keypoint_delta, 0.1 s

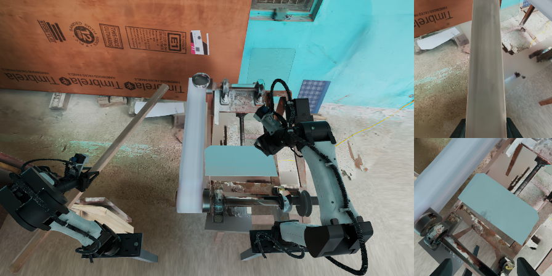R 207 686 404, -35 85 40, 79 3 62, 59. L -466 908 375, 44 61 66, 85 -5 -52, 34. Camera 1804, 1 86 51, 100 -2 0

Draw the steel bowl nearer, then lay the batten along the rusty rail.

R478512511487493481460494497 L523457524495485510556479480
